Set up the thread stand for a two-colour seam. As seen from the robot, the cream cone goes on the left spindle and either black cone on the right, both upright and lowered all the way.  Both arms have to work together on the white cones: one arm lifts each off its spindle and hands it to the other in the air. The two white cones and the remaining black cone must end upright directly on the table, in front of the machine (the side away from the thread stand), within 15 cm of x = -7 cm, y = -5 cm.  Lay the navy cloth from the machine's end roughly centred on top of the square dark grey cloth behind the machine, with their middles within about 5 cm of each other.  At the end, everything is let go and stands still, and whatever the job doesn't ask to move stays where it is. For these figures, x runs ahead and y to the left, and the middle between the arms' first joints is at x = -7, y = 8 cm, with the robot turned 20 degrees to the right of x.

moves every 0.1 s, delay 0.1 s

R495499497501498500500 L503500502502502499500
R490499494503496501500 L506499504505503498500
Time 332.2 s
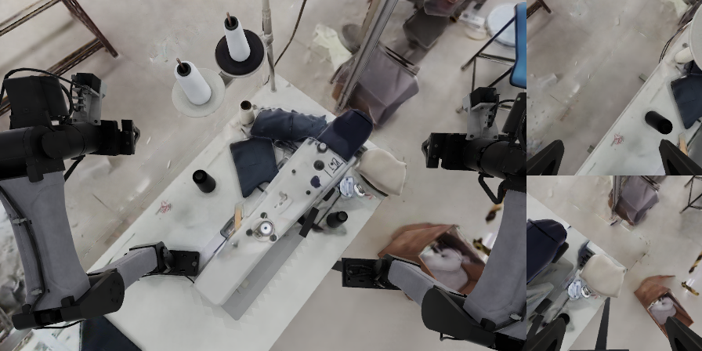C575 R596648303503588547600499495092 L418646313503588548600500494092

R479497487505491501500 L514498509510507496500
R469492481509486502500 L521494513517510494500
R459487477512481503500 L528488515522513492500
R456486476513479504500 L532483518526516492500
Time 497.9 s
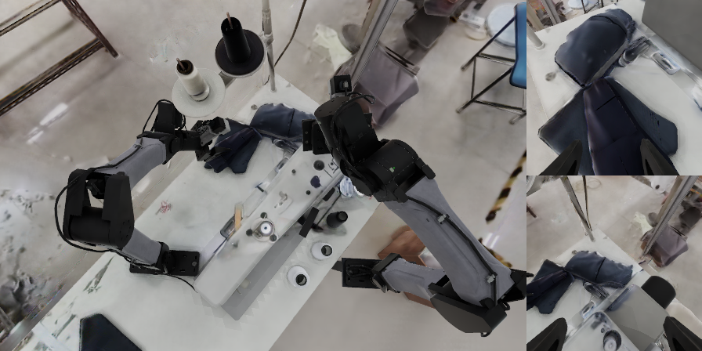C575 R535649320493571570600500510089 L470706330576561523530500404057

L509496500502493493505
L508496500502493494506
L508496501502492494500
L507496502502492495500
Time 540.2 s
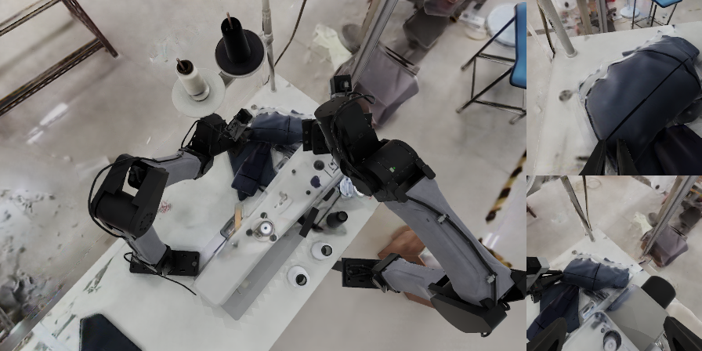C575 R535649320493571570600500510090 L488713342564556553563501422012

L498510494496500502500
L498509494496500502500
L497509494497500502500
L497509494497500502500
L497509494497500502500
L497509494497500502500
L499508496497500502500
L500508499497500501500
L502508501497500501500
L503507503497500501500
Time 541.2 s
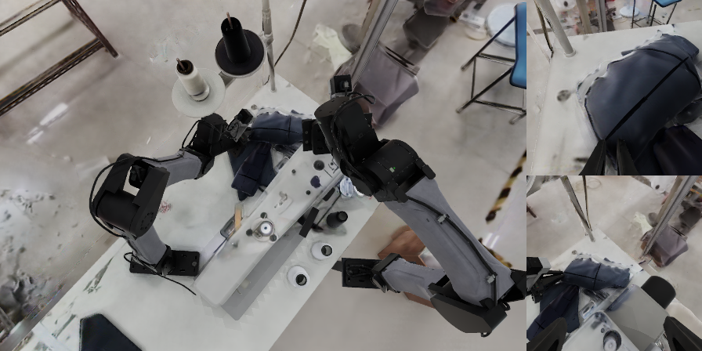C575 R535649320493571570600500510090 L488714342564556553563501422012

L502507503496500502500
L502507503496500502500
L502506504497500502500
L501505504497500502500
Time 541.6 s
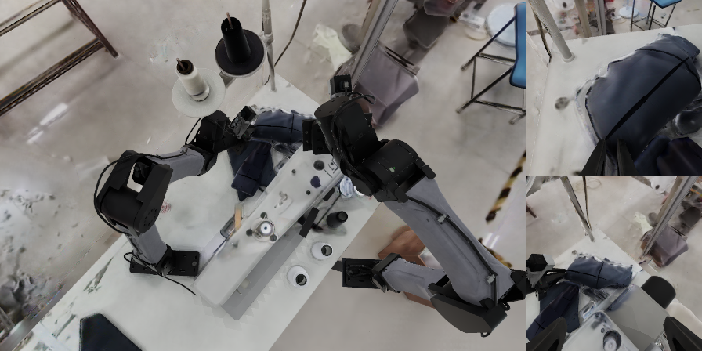C575 R535649320493571570600500510090 L491714344564556552562501422012

L501505504497499502500
L501504505497499501500
L499506502497499501500
L498506501
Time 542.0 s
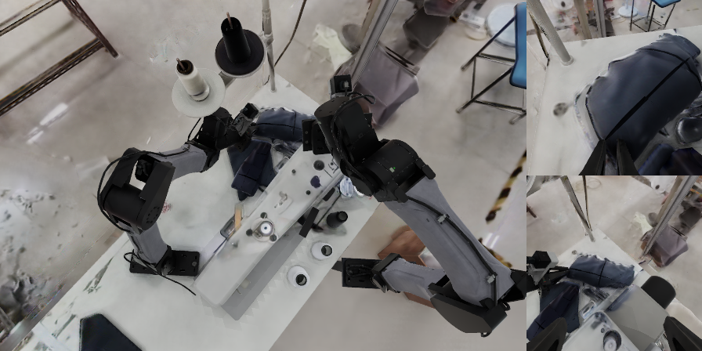C575 R535649320493571570600500510090 L492714346564557551562500422012

L496506499498499502500
L496506499
L496506499
L496506499
L496505499
L496505500
L496503500
L496502500
L497501501
L497499501
L496498501
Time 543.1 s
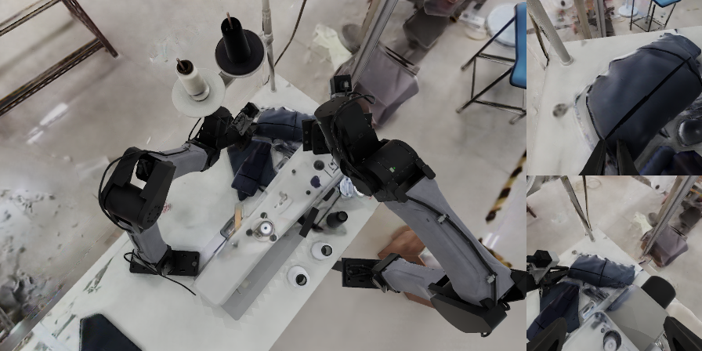C575 R535649320493571570600500510090 L492714346564557551562500422012

L496497501
L496496501
L496495502
L498491504
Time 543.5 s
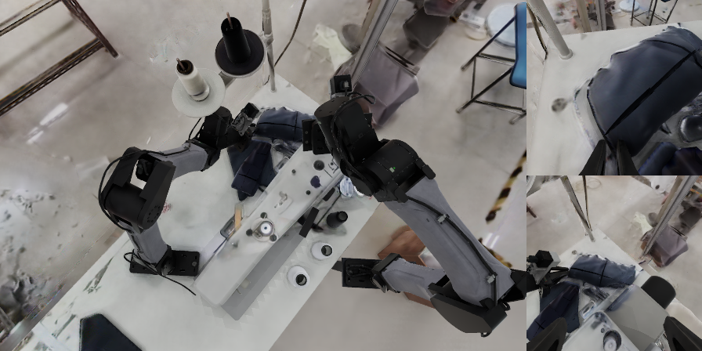C575 R535649320493571570600500510090 L491717345562562549563498423012

L500484507504500498500
L502480509506501497500
L503477511507501496500
L503474512507501496500
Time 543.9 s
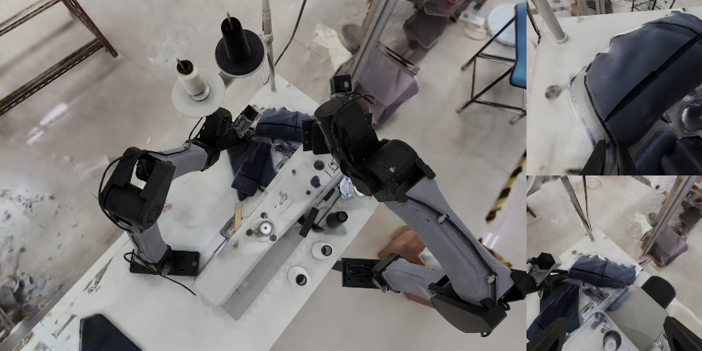C575 R535649320493571570600500510090 L490719344560565547564497423012

L503472513508501496500
L504470514509501495500
L504468516509501495500
L504468516510501495500
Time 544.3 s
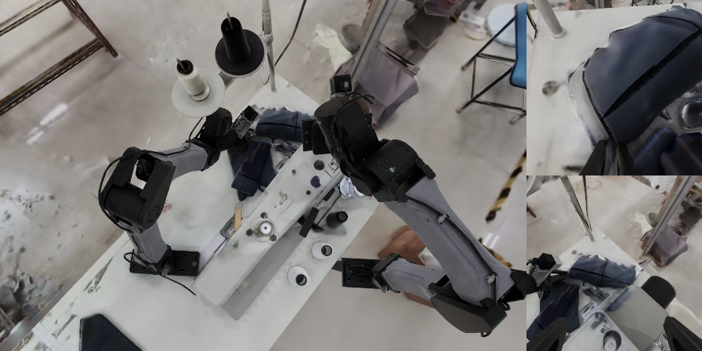C575 R535649320493571570600500510090 L490719343560566546564496423012

L505468516510501495500
L502467512510501495500
L498466509510501495500
L494465505511501494500
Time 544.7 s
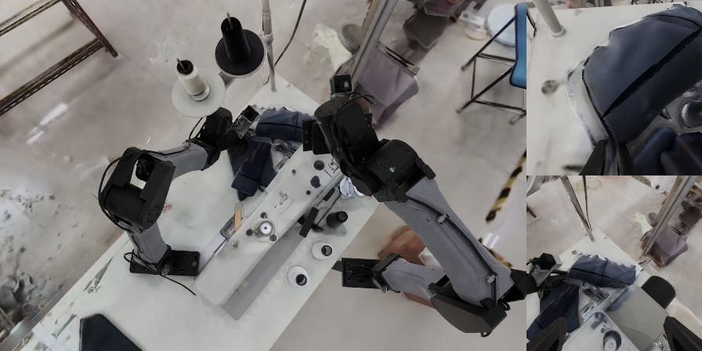C575 R535649320493571570600500510090 L490720343559567545564495423012

L492463501511501494500
L489461498512501494500
L490457500513501493500
L490457499513501493500
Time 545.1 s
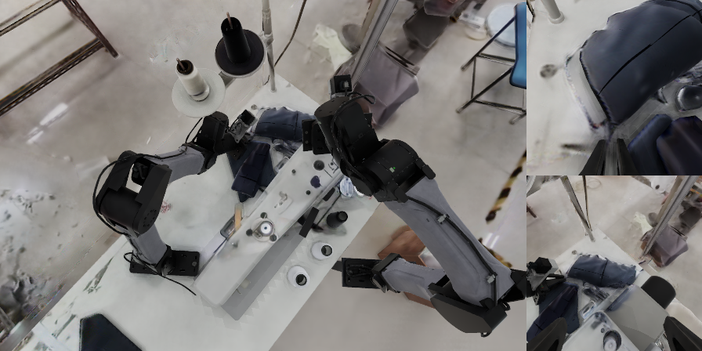C575 R535649320493571570600500510090 L486720339558568544565494424012

L490458499513501493500
L488458497514501493506
L487458496514501493506
L486458493514500493509
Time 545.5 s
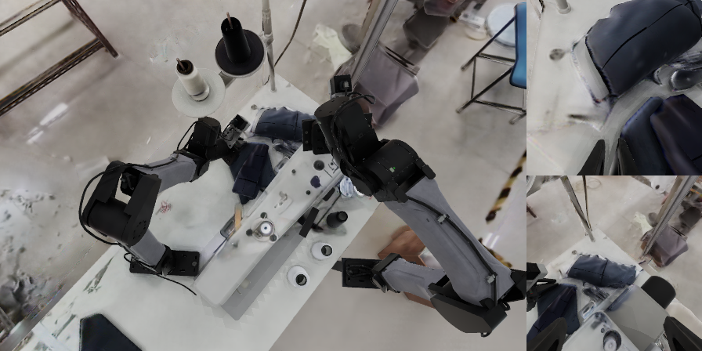C575 R535649320493571570600500510090 L481719334557569546567494426016

L485457492514500493506
L482457489515499494512
L479457487514497494509
L476458483514496494517
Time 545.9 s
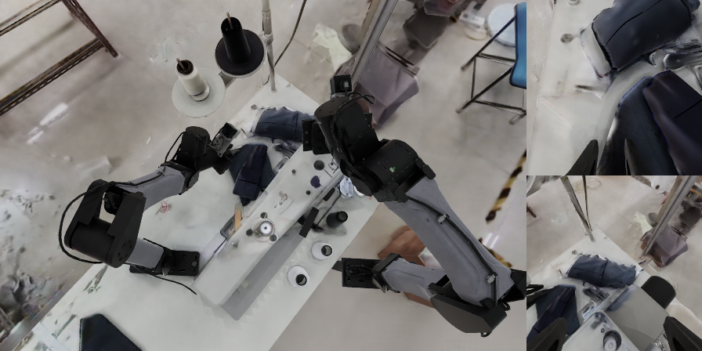C575 R535649320493571570600500510090 L474715327555568548569495428029

L474460481513494495513
L481466489511495496506
L484469492510494497511
L483471492509492497511
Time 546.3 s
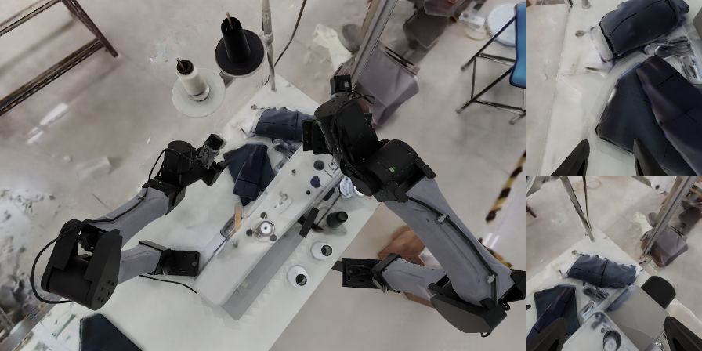C575 R535649320493571570600500510090 L467710318554565554573497431046

L481472488508491497514
L482470490508490496508
L484472493508490497511
L485475493507490497508
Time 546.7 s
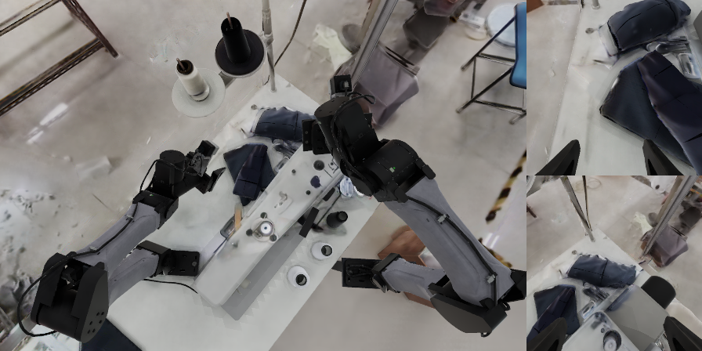C575 R535649320493571570600500510090 L462706313549565558577498437063

L487477493507491497511
L488477494507491497507
L489477494506492497510
L492478495507493497507
